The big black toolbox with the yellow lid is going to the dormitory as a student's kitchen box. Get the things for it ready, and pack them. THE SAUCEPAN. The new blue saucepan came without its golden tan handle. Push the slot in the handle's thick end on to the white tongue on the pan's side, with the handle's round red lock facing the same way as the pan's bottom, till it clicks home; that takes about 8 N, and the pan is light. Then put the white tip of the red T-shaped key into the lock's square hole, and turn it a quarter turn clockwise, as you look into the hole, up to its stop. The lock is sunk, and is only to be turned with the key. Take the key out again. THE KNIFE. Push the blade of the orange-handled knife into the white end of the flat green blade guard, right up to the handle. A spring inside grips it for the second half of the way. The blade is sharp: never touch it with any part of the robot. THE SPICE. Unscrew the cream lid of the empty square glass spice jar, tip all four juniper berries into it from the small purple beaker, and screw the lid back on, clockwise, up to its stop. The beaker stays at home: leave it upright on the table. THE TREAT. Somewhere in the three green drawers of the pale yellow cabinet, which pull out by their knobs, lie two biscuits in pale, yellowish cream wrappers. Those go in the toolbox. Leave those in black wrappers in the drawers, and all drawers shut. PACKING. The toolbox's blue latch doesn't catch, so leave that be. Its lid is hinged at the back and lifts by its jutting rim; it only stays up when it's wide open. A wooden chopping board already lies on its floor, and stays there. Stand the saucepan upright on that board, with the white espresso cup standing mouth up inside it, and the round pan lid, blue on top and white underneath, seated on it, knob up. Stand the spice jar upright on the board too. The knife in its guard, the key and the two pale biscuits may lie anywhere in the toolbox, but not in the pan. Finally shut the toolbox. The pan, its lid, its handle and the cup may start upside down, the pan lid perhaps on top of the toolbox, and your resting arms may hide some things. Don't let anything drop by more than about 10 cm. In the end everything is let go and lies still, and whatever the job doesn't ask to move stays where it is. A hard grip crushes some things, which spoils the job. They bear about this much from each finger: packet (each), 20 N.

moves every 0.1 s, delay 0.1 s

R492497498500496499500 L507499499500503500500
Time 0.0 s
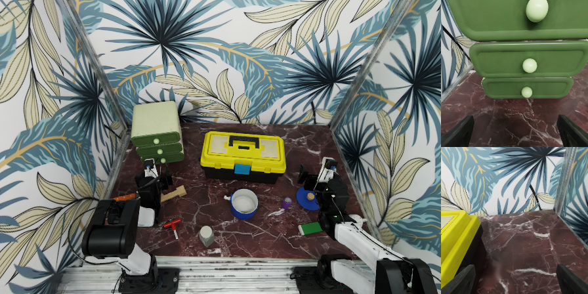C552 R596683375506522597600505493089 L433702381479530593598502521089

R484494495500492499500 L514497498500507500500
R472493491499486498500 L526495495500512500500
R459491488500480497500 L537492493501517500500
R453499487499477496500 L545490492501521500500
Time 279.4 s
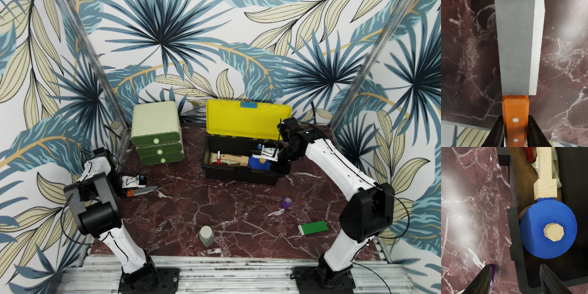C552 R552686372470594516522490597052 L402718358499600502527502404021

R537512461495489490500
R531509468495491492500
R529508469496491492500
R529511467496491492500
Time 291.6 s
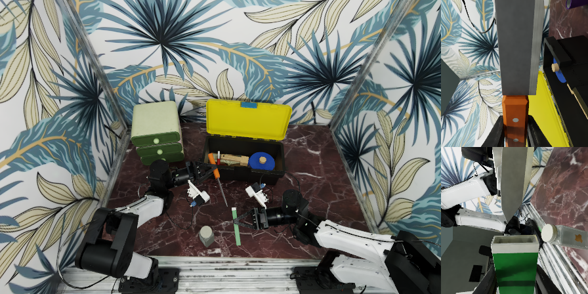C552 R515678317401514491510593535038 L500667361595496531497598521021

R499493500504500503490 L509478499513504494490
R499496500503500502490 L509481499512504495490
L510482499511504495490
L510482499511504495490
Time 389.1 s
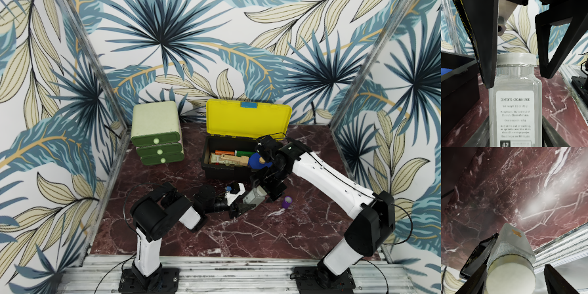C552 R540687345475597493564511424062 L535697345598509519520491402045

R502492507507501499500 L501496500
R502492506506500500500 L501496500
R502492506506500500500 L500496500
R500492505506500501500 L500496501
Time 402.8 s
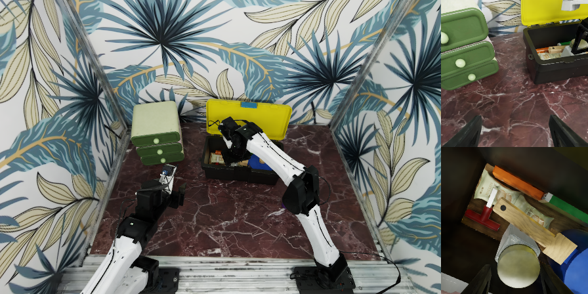C552 R516696388491597524592498539054 L462682355519550585597504475072

R503427494510506516500
R504425494512507518500
R505433495511508518500
R504442496510508518500
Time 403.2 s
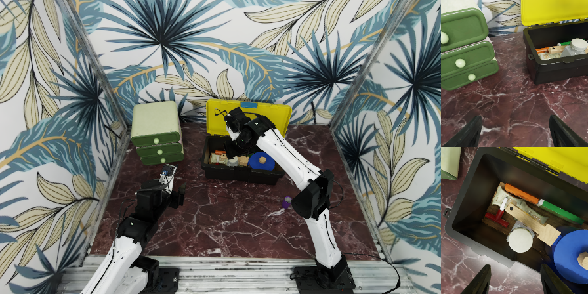C552 R517678386480593532593507537054 L462682355519550585597504475072

R501453500509508516500
R499461501508507514500
R498472503506506511500
R499479503505504508500
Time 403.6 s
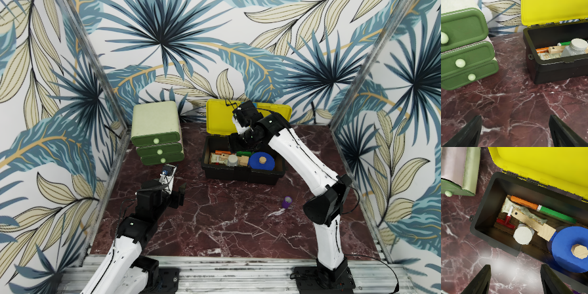C552 R518666385472588539593515532054 L462682355519550585597504475072

R499484503504503506500
R500485502504502506500
R500485502504502505500
R501485502504502505500
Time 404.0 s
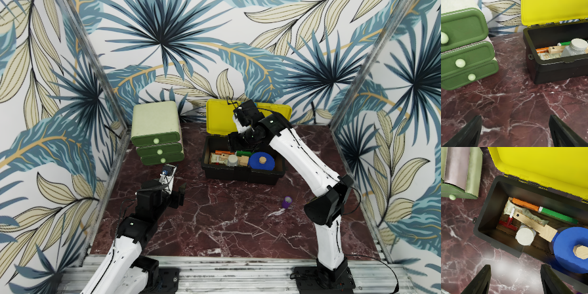C552 R517666385471587540593517531054 L462682355519550585597504475072

R501484503504502505500
R501488502503502504500
R500495501
hold
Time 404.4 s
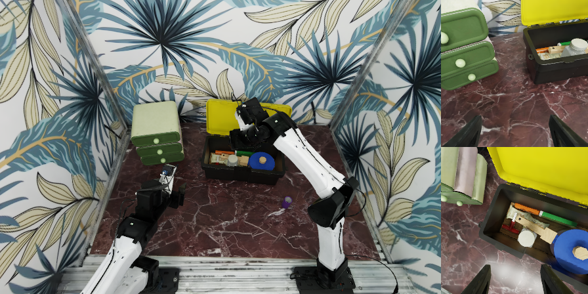C552 R518661385467584544593520530054 L462682355519550585597504475072

R499505500
R500504500
R499503500
R499503500
R499503500
R500503500
R500502500
R500502500
R500502500
R500502500
R500502500
R500502500
R500502500
R500502500
R500502500
R508502504503499500535 L504497509500502499500
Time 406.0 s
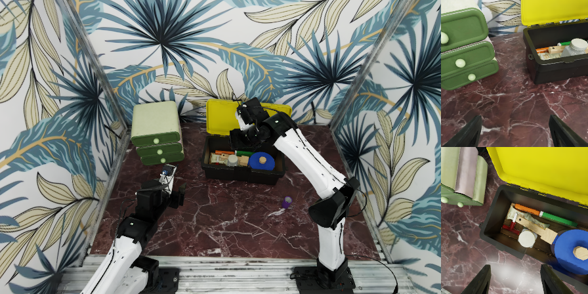C552 R518661386467584544593521530054 L462682355519550585597504475072

R517501508507497500535 L508494517501505498500
R530498513513496502518 L513488529503508497500
R536482518520494505500 L519479536506511497500
R530469519523494507500 L520473534508512496500
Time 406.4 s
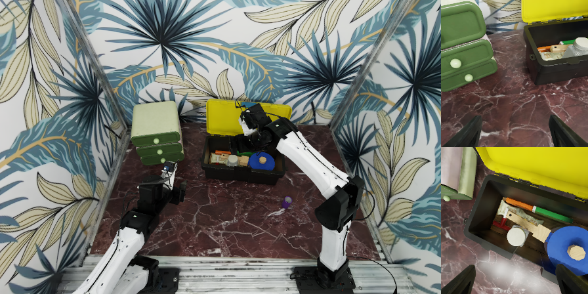C552 R525670386470585542594518530088 L463684360521553582596503473072

R525465522526492508500 L522469535510513496500
R524470523526491507500 L523468536510514496500
R527478521525491506500 L524471538509515496500
R530477523526491505500 L524472539509515496517
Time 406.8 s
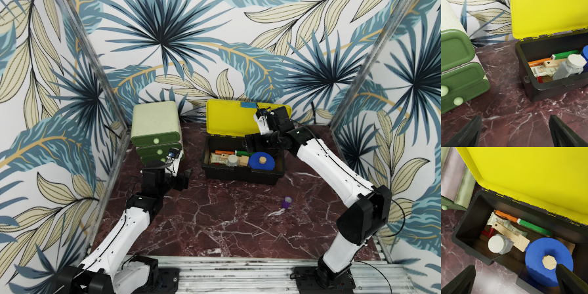C552 R536667391464575555591517537088 L468679372531549582593501464072

R530473523527490505500 L524472539509516496517
R528470521527490505500 L524473537509516496509
R528469521528489505500 L524473537509516496500
R528471519528489505500 L525474536508516496500
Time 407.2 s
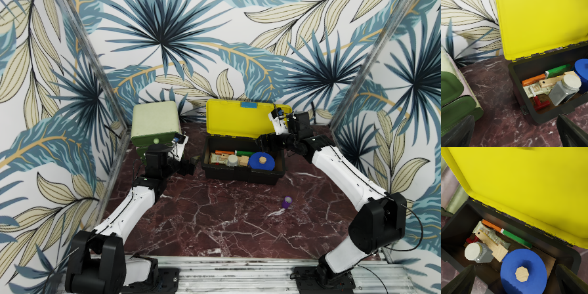C552 R549667397459564565589514543088 L473674385543543580588499453088

R527471518527489505500 L524475535508515496500
R526471517527489504500 L524475535507515496500
R525469516527489504500 L523477535507515497500
R524470513527489503500 L522478534507515497500
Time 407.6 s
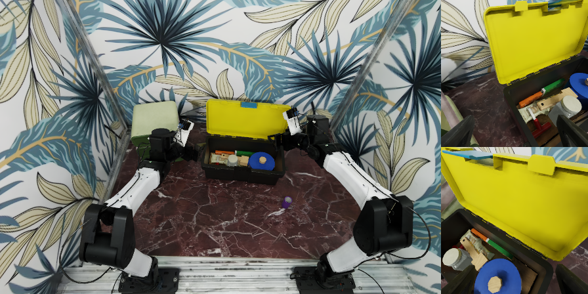C552 R562667403453550572586510550088 L479668398554537576582498443088

R519471510524490502500 L521481531506515497500
R512474508521491501500 L518485526505513497500
R506478506517492501500 L516487521504512498500
R504484504514493501500 L514490516503510498500
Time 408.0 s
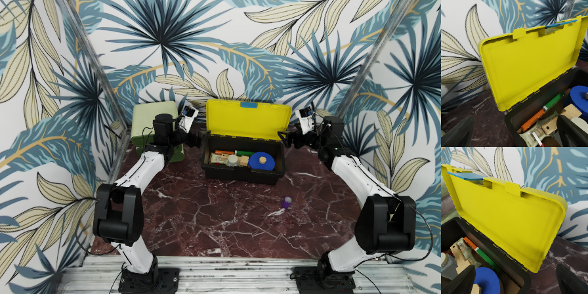C552 R570662407447535577583503555088 L484663410563530572575499434088

R503490503510495500500 L511493511502509499500
R501495503507496500500 L510496508500508499500
R499497502505497499500 L508499507500507500500
R499498501504498499500 L507500506499506500500
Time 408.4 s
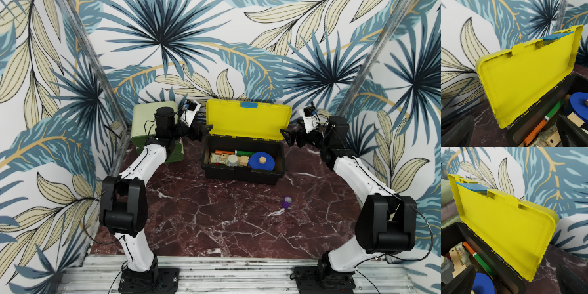C552 R571659408444529578581500558088 L487660415568526569571501430088

R500499501503498499500 L506502505499505500500
L506502505498505500500
L506502506498505500500
L506502505498505500500
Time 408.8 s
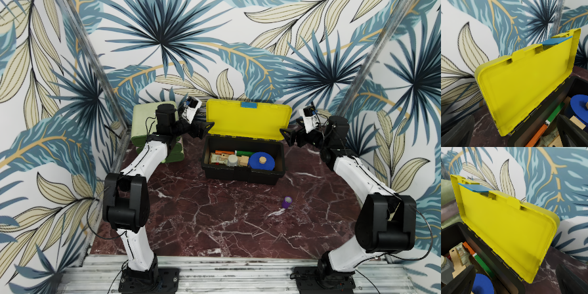C552 R571659408443528578581498559088 L489658417570525567569501428088

L504504502498504500500
L503506500498504500500
L503506499498503501500
L502506499498503501500
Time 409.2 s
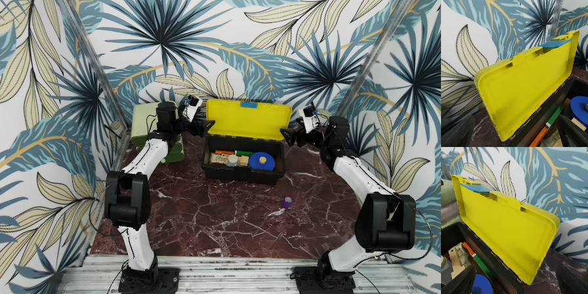C552 R571659408443527578580497560088 L489658418571525566568501426088

L502505500498502501500
L502505500498502501500
L502504500
L502503499
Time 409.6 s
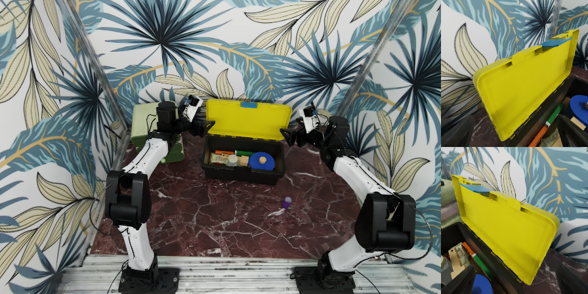C552 R571659408443527578580497560088 L489658418572526565567501426088

L501502499
hold
hold
hold
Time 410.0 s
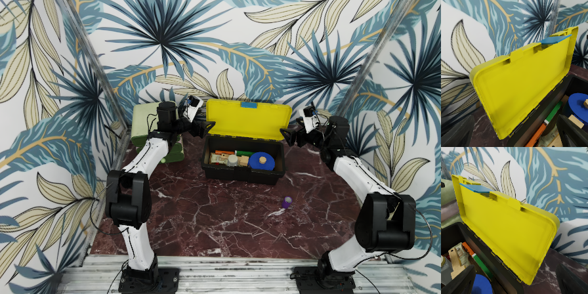C552 R571659408443527578580497560088 L490659418572527564566500425088

hold
R500500506 L501499506
R500500512 L503499512
R499498520 L505499518
R499490525 L507501520
R497485524503501501500 L509503518
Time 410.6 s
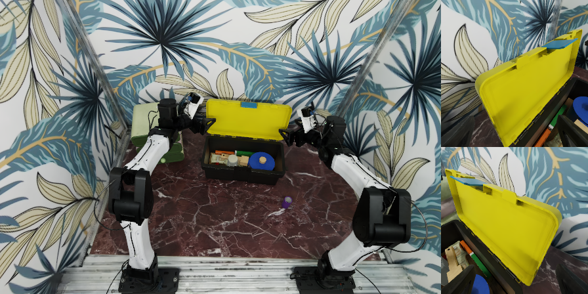C552 R571663412443529577580499560088 L490658422572526564566501425088

R495485521 L510503515
R493488514 L509504509
R494489510 L509503504
R485488503501498501500 L517502495498503499500
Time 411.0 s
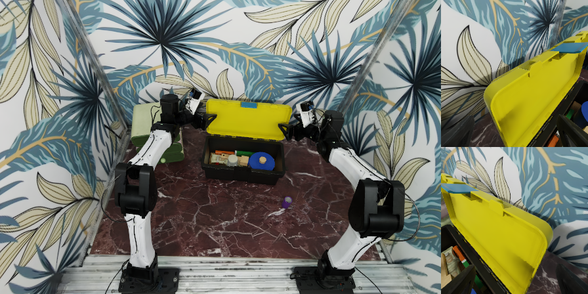C552 R571662418443528578580498560088 L491658428572526564566501425088

R477487498502495502500 L524501490499506498500
R472487496502492502500 L530500486499508497500
R469487494502490503500 L533500483499510497500
R468486492502489503500 L535499481499512497500
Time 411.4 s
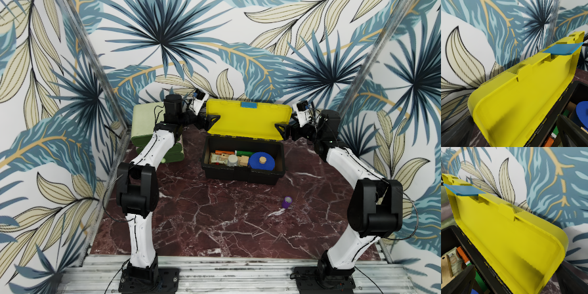C552 R567661417441527576579498562088 L495658426574526562564501423089

R460485489502486504500 L543498476499515496500
R461486490502486504500 L542498476499515496500
R461486490502486504500 L541498477499514496500
R461486490502486503500 L541498477499514496500
R462486490502486503500 L541498477499514496500
R462485486502486503500 L541497473499514496500
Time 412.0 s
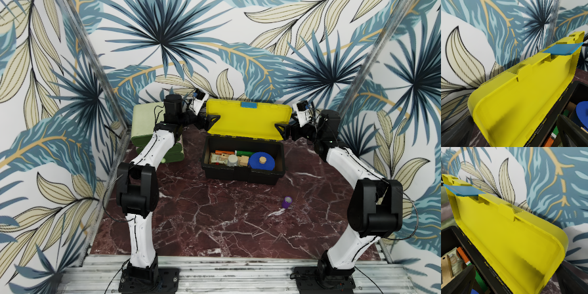C552 R567661417441527576579498562088 L495658426574526562564501423089

R461484483502487503500 L540497470499514496500
R461483476502487503500 L538495463499514496500
R461481470503487503500 L537494457499514496500
R461480460503486503500 L534492448499514497500
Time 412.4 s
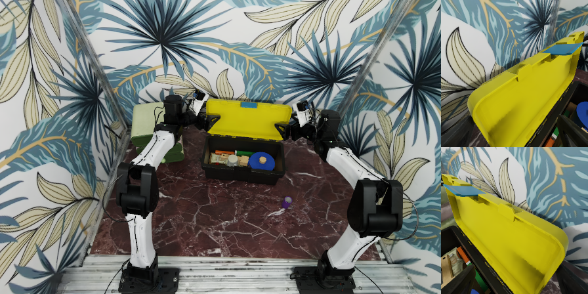C552 R567661417441527576579498561088 L495658426574524562564502423089

R460479454503486504500 L533491442498514497500
R461480451503486504500 L532492440498514497500
R461481451503486504500 L531493440499514497500
R462483451504486503500 L530496441500514496500
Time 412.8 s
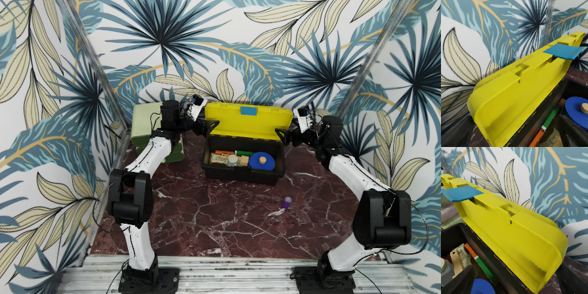C552 R566660408442527577579498561088 L494657417575525562564501423089

R462484451504486503500 L530497442501514496500
R463486451505486504500 L529499443501514496500
R463487452505486504500 L528500444501513496500
R464489452505486504500 L528502445501513496500
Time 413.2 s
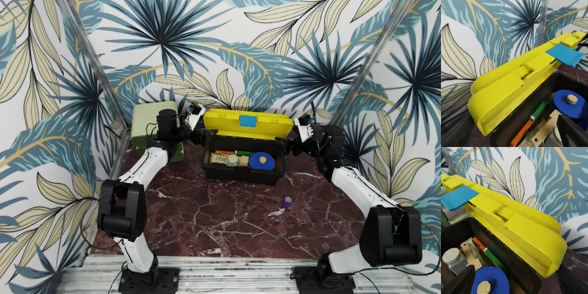C552 R565662398442527577580498561089 L493659406575525562563501423089

R464491453504485504500 L527504446501513496500
R465493454505485504500 L527506448501513496500
R466494456505485504500 L526508449502513496500
R466496457505485504500 L526509451502513496500
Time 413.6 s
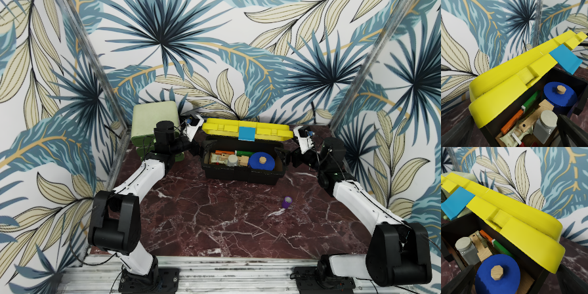C552 R564666388442528577580498560089 L492663396575525561563500423089

R466497459505485504500 L525511453502513496500
R467498460506486504500 L525512455502512496500
R468500462506486504500 L525513455502512496500
R468500464507485504500 L525514458503512496500
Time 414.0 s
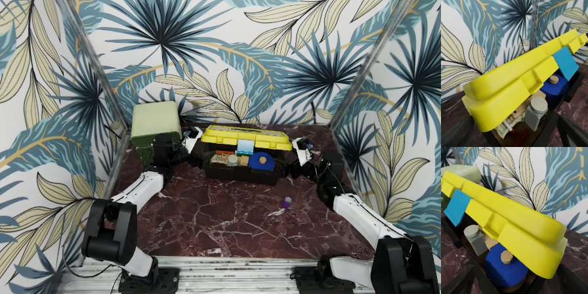C552 R563673380443529577580499560089 L491670388575526561563500423089

R468500467507485505500 L525513460503513496500
R469500470508485505500 L525513463504513496500
R469500472508485505500 L525513464504513496500
R470498476509485505500 L525512467505513496500
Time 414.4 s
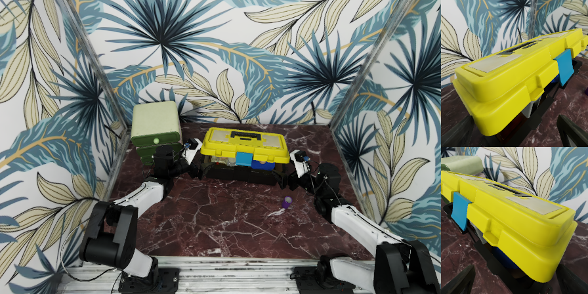C552 R562682374443530576580500560089 L490680382574528561564498423089

R471495479509485505500 L525508470506513495500
R471492482510485505500 L526504473506513495500
R471491485509485505500 L526503474505513495500
R472490486508486504500 L526502475505513495500
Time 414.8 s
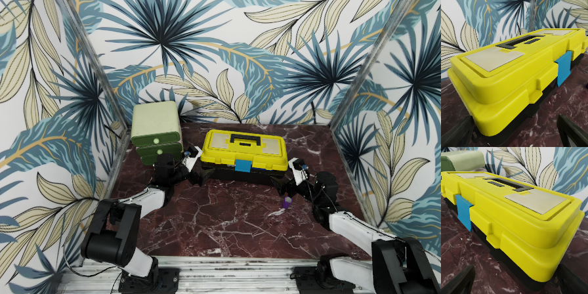C552 R562688371443529577580499560089 L490686380574527562564499423089

R472489486507486504500 L526502475504514495500
R472490486507485504500 L526502475503514496500
R472488487506485504500 L526500475502514496500
R472489487506485504500 L526501475502514496500
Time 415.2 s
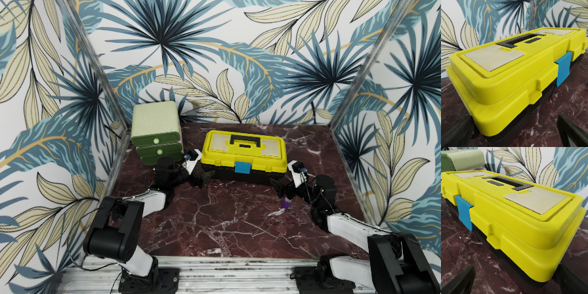C552 R562691370443528577580498560089 L490688379574526562564500423089

R472489487506485504500 L526501476503514496500
R472489487506485504500 L526501476502514496500
R472487487506485504500 L526498476502514496500
R472483488507485504500 L526495476503514496500
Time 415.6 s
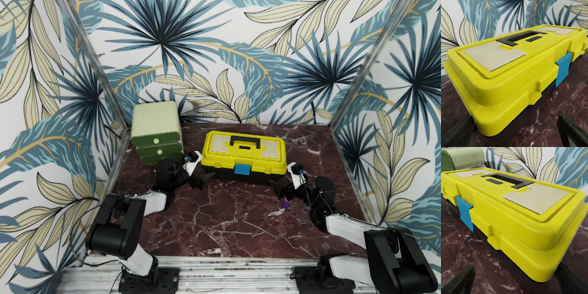C552 R562693370443528577580498560089 L490691379574526562564500423089

R472482488507485504500 L526493476503514496500
R472482488506485504500 L526493476503514496500
R472482488506485504500 L526493476503514496500
R472482488506485504500 L526493476503514496500
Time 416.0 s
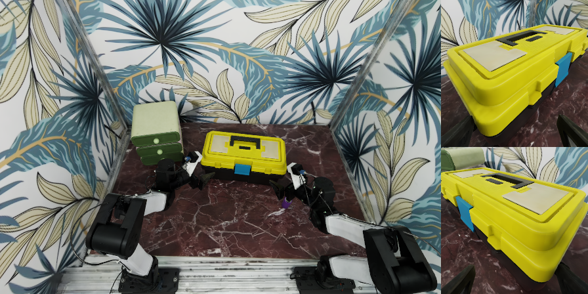C552 R562693370443528577580498560089 L490691379574526562564500423089

R472482488506485504500 L526493476503514496500
R472482488506485504500 L526493476503514496500
R472482488506485504500 L526493476503514496500
R472481488506485504500 L526493476503514496500
R472482488506485504500 L526493476503514496500
R472482488506485504500 L526493476502514496500
R472482488506485504500 L526493476502514496500
R472482488506485504500 L526493476502514496500
R479484491505488504500 L519495481502511497500
R487486494505491503500 L512497487502508497500
R493489497504494502500 L505499492501505498500
R500491500503496502500 L499501497501502499500
R507493504502500501500 L493502502500499500500
R512495506502502500500 L487502507500496501500
R512495498502503499500 L485501499501497501500
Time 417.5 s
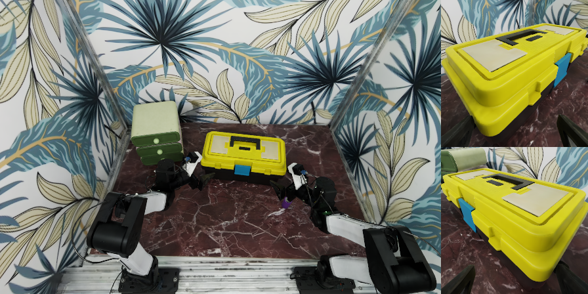C552 R563693370442528576579499561089 L489692379574526562564499423089

R508495488 L485501490
R507493472 L485500475
R509492463 L485497463
R507494471 L489494469
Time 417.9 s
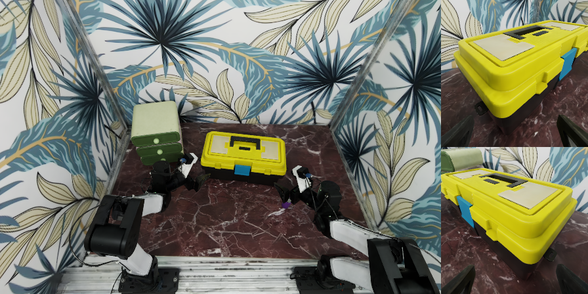C552 R567692365444526579581498558089 L484693377572527564566500425089

R508495470 L489491468
R510498467495498500500 L488492466
R510498467495498500500 L487495465
R507499468494497500500 L490493468
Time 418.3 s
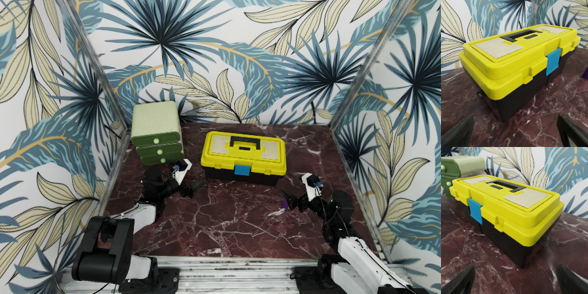C552 R572686357446522581582495557089 L480688368572525565567502425089

R505505472491496500500 L493497471496501500500
R505505474491497500500 L494501473495501500500
R503500478493496501500 L495502476495501500500
R500494483496496501500 L496506480495501500500
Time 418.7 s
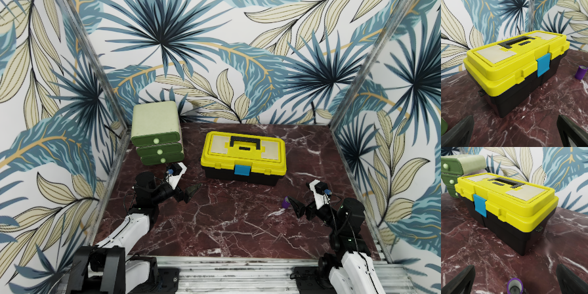C552 R576686349446526580583497556089 L477683362572523565566503425089

R499490486498496501500 L497508482495500500500
R498490488499496500500 L497508484495500500500
R499488489500497500500 L497506485496500500500
R500487489501497500500 L497505486
